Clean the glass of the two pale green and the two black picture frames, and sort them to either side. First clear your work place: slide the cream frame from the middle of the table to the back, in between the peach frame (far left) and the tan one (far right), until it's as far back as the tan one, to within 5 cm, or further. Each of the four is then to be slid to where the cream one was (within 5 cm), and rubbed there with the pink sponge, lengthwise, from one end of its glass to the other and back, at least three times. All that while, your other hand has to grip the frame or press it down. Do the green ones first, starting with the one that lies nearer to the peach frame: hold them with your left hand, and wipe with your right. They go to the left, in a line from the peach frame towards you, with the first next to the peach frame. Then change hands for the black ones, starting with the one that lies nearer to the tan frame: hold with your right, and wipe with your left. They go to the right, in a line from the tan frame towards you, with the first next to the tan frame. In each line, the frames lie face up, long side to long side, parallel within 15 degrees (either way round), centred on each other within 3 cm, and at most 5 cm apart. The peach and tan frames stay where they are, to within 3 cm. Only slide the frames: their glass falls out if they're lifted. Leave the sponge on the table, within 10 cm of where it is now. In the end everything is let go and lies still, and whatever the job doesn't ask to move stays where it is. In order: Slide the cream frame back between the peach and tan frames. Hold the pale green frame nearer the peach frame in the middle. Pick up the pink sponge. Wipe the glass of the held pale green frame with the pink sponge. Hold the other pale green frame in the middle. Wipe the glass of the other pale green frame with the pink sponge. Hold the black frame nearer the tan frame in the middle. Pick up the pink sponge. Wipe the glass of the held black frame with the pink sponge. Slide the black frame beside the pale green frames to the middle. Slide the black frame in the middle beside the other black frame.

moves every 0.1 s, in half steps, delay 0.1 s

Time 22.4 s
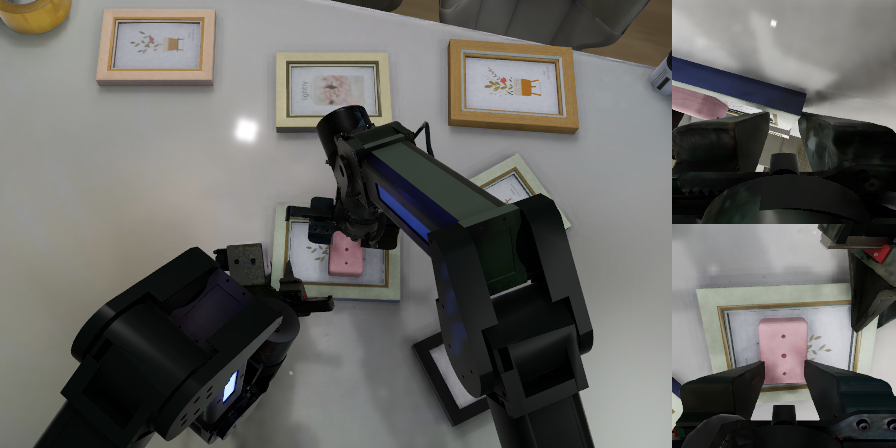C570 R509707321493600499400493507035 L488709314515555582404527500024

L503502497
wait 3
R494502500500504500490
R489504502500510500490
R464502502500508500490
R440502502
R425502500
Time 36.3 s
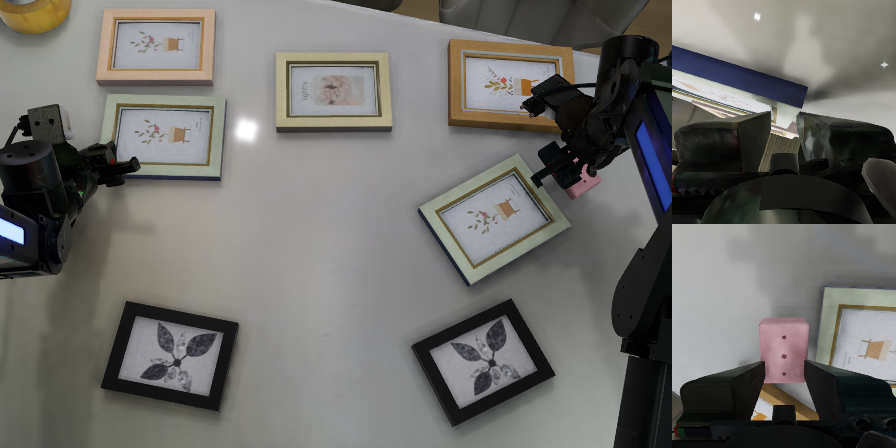C570 R586701349509598518416517449035 L425708357512557581404529494022

L477496504502490506490
L487498503501494504490
L491498502
L491498502
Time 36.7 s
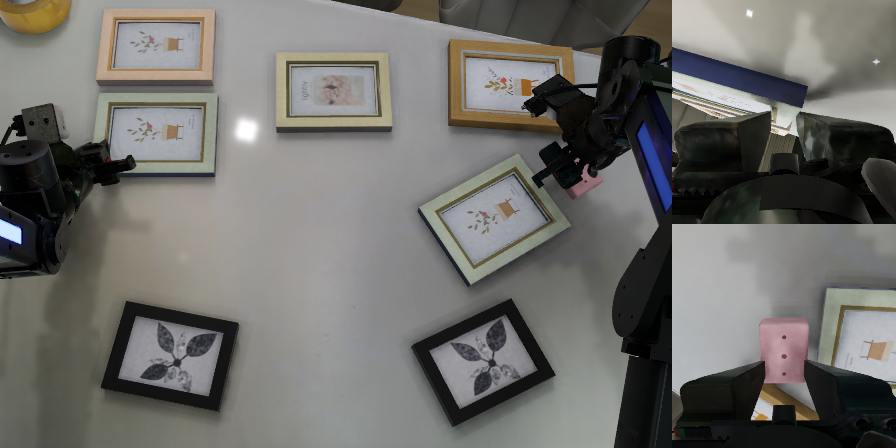C570 R587701349509598518415517449035 L422708357508557582404527491021

L494498502
L496498501
hold
hold
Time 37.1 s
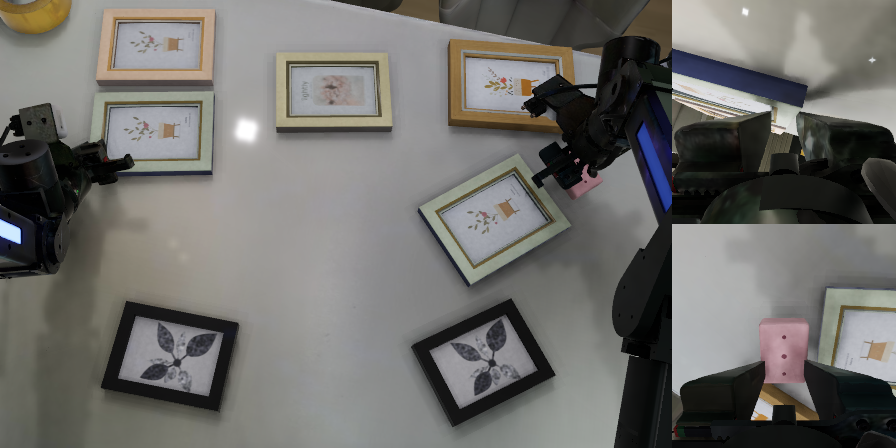C570 R587701349509598518415517449035 L421708357507557582404526490021

hold
R497512500 L501496501500500500518
R496524501 L501494501500500500518
R493532498 L506474498501502499516
R489536494 L517446501504506496500
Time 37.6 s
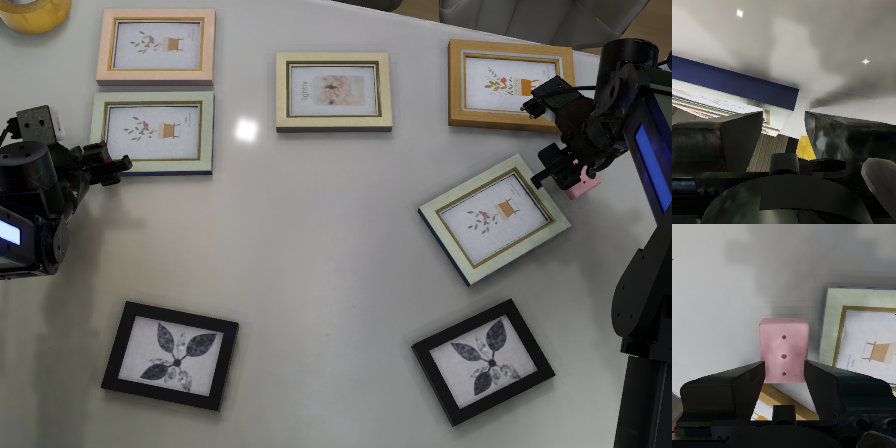C570 R587703349509598518415517449035 L420709356504559581404524487037

R481524490 L534436499506508498500
R474516489 L549440494507508496500
R468504483503504500490 L562458482506510495500
R466496480504508499490 L565466480506508495500
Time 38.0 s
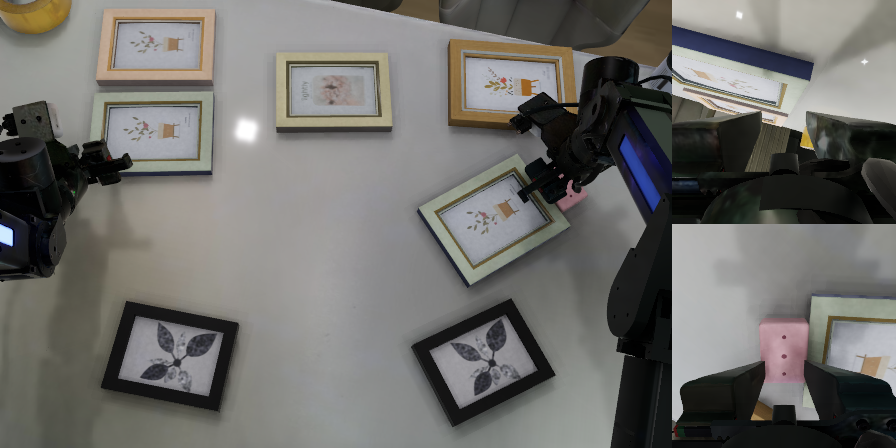C570 R583708346509598517415516449035 L423701353504559580404523488039

R456498472503512500490 L565470483509506495500
R448500466501516499490 L566472484509506495500
R443500463500518500490 L566476481507508493500
R443498463501518499490 L566476481507506493500
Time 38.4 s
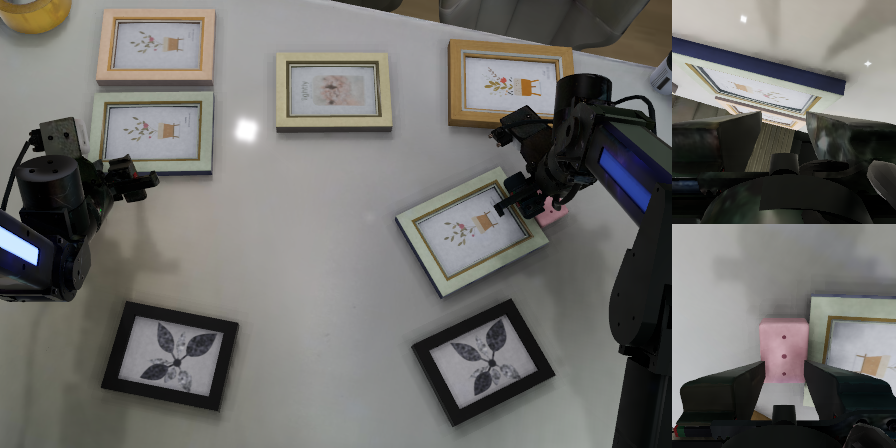C570 R575708339510598517412517455035 L433700346505560580403523489039

R444498464503520500490 L566478481507506493500
R443498465503520500490 L568480480507506493500
R440500468503522500490 L566480478509506492500
R440500468501522499490 L566480478509506492500
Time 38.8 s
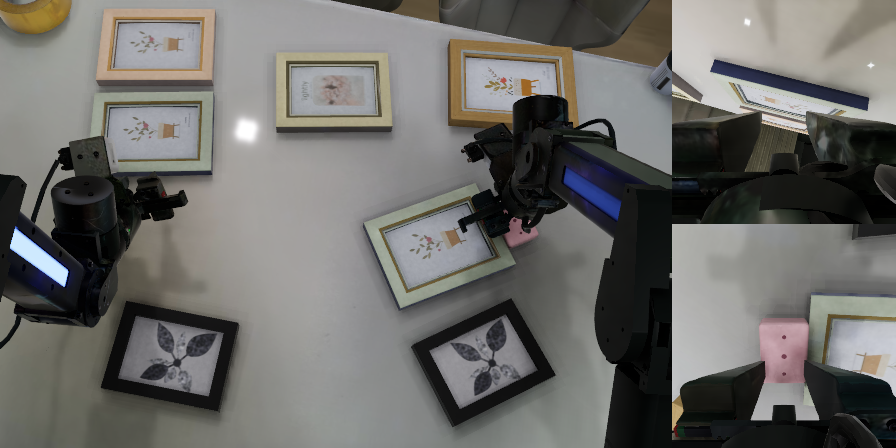C570 R564708332512598516408517465035 L442700340506560580403523490039

R438498469501522499490 L568480480507506493500
R439498471501522499490 L568480480507506493500
R438498472501522499490 L568482480507506493500
R436498474501522499490 L566484478507506493500
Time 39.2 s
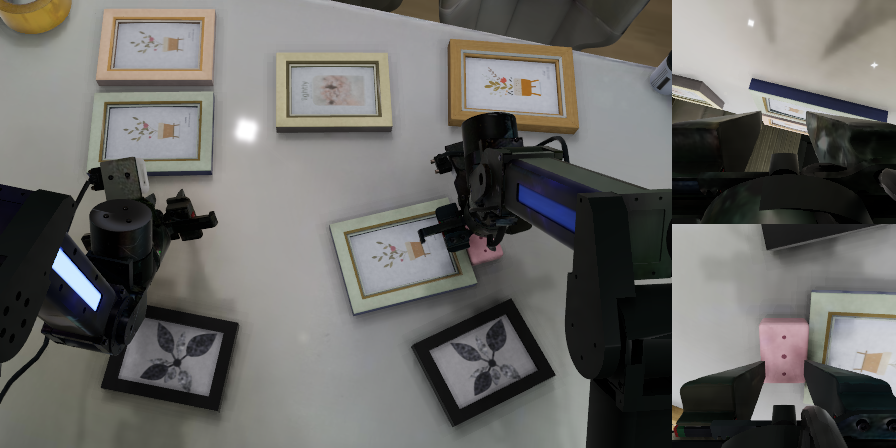C570 R553708325514598515404517477035 L452700334507559580403523491039

R438498475501522499490 L568482477507506493500
R438498475500522500490 L567482476506506492500
R441498475500522500490 L568484477506506492500
R443498478500522497490 L568484477508504491500
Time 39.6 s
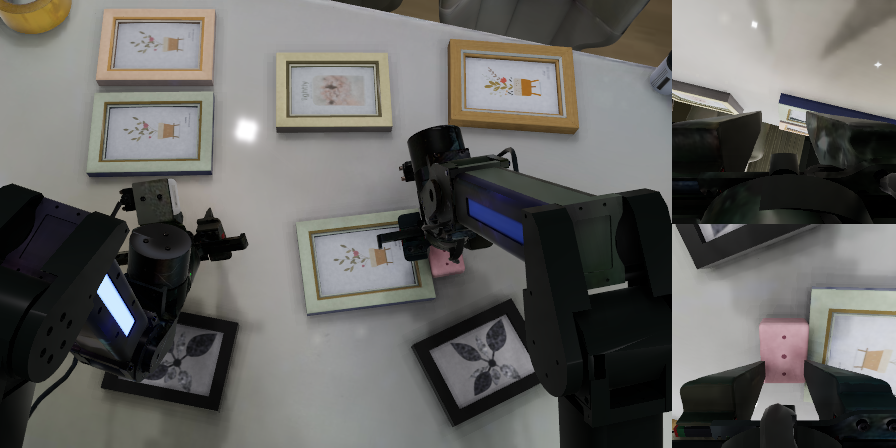C570 R540708321516598513402517488035 L461700328508559580403523493039

R456498483500518497490 L568484474506504492500
R467498490500514497490 L567488473505504490500
R486500496500508497490 L565490471503504492500
L567488473503506492500
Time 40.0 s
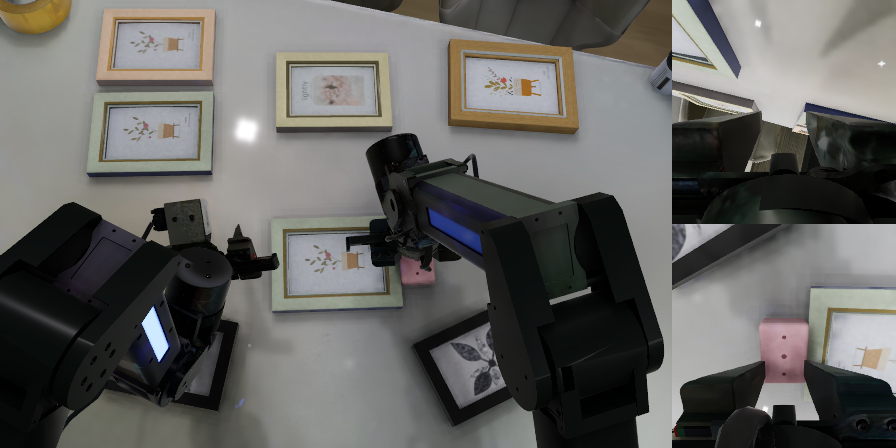C570 R532707318517598512402517497035 L471700322509558581403524494039

R515492502497502503490 L567492470503506492500
R528484502495502507490 L561496472503504492500
R527484503497502505490 L545496481502504493500
R517478504495500510490 L541496485502504493500
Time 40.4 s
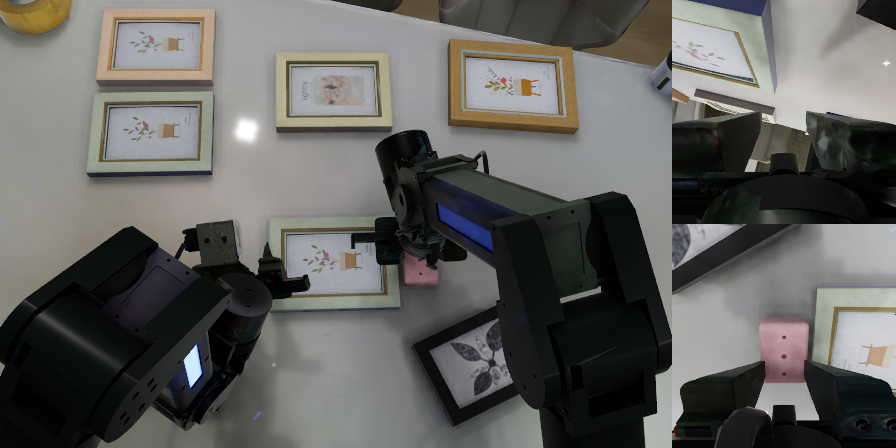C570 R534706318514599510401514499035 L480700316510557581403524496039

R504478496491498514490 L538498488502504493500
R506474498491498514490 L542502484502506493500
R507478502494498508490 L535502488501504492500
R504480502494498508490 L527500492501504492500
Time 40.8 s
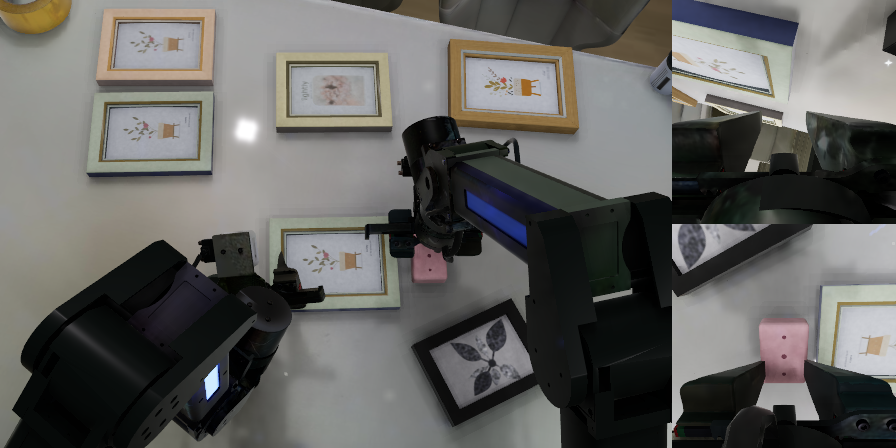C570 R536703318506600505400506499035 L484702314511557582403524496039

R501480501494498508490 L526502496502504493500
R504480502495500510490 L524504494502504493500
R504480502495500510490 L527504495502506493500
R504480502494500508490 L526502496501506492500
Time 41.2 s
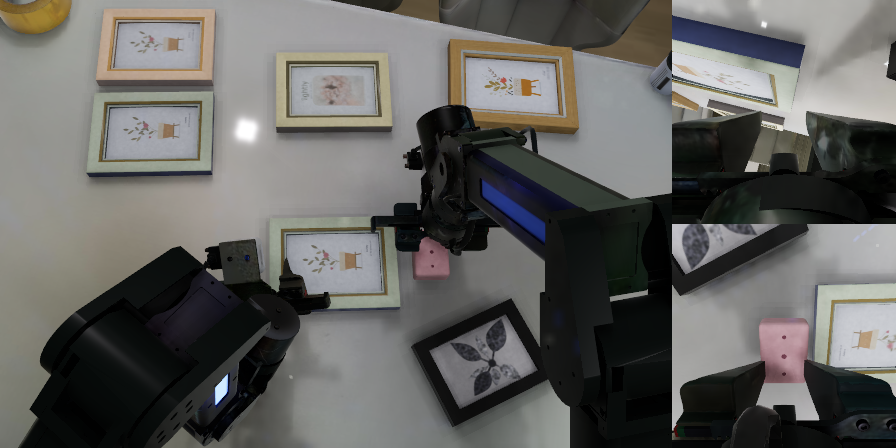C570 R536700318499600502400499499035 L485704312511557581403524496039

R503484503495498507490 L524500497501504492500
R501490501 L523494499503504492500
R500494500 L520494498502504493500
R501496501 L518492500502504493500
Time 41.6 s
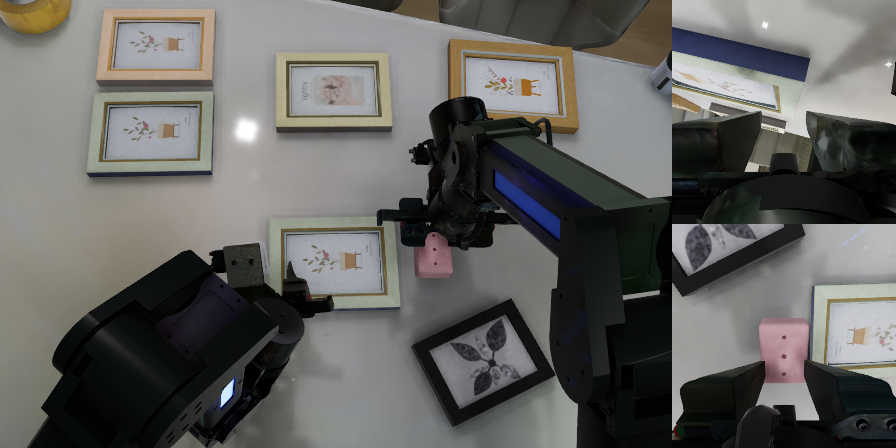C570 R536698318495600499400495499035 L486705312511557582403524496039

R503496503 L517492501502506493500
R501496501 L517492501502506493500
L517492501500504494500
L513496499
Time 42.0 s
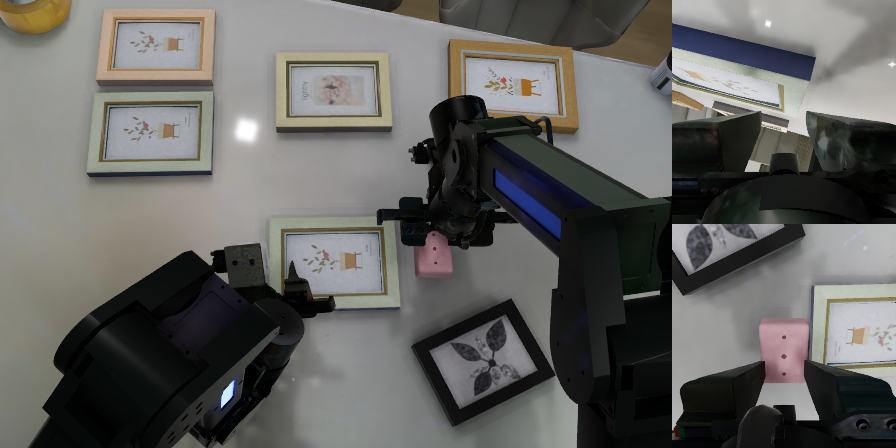C570 R536697318495600499400495499035 L487704312513556582403526497039

L507498499
hold
hold
hold
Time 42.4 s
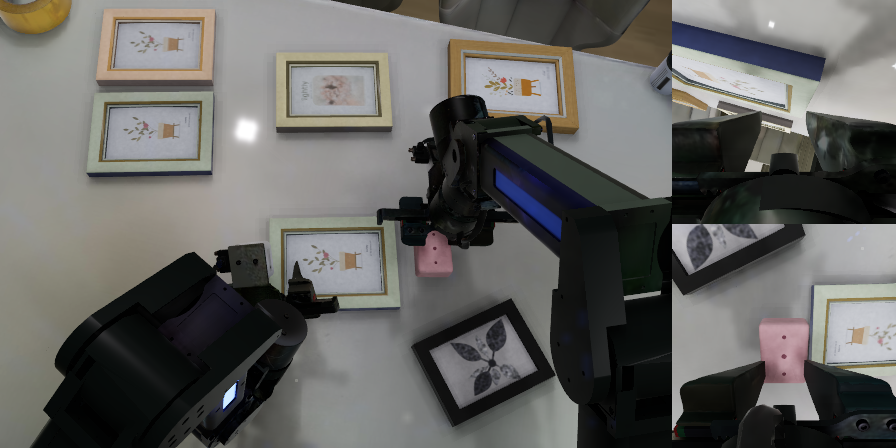C570 R536697318495600499400495499035 L489704312514556582404527498039

hold
L493500493493500498500
L485500484485500498500
L487510485486500499500
L492520491490500501500
L496524493
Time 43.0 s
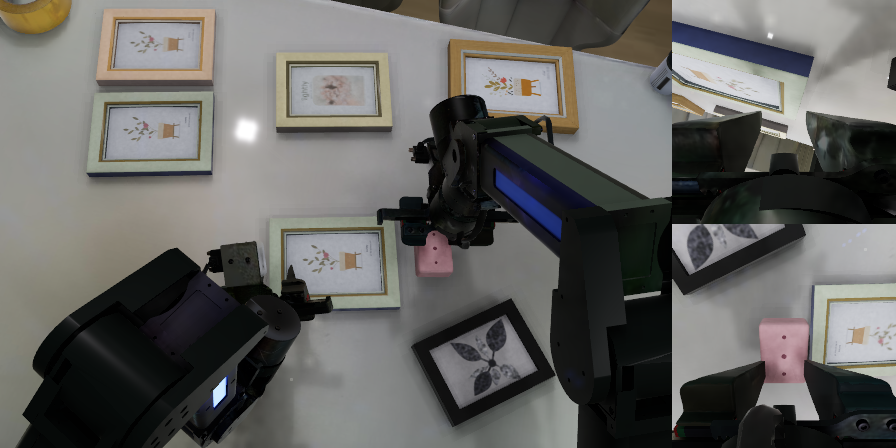C570 R536697318495600499400495499035 L487704310515561578404528496039

L496516496
L497514497
L500514500
L500518500
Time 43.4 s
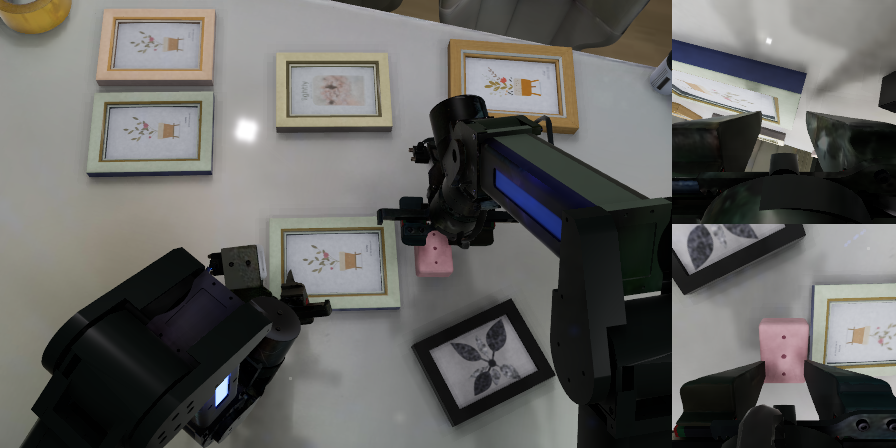C570 R536697318495600499400495499035 L487707309514563577404527496039

L500516500
L500510500501500499462
L499508499500500500462
L497504497500500500476
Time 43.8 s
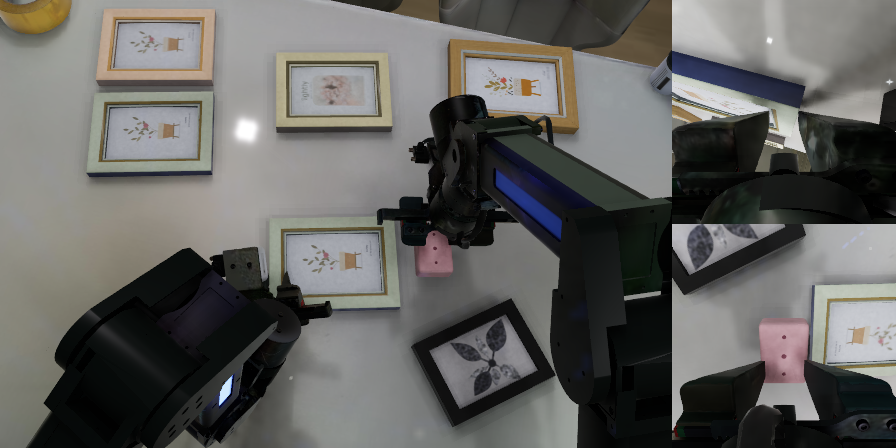C570 R536697318495600499400495499035 L487709310515562577404528496025

L497504497499500501477
L497504497499500501477
L497504497
L497506497
L497504497
L497504497
L497504497
L497504497
L497504497
L499504499
L499504499
R472502501 L497504500
R443502499500504500490 L499502499
R423504501
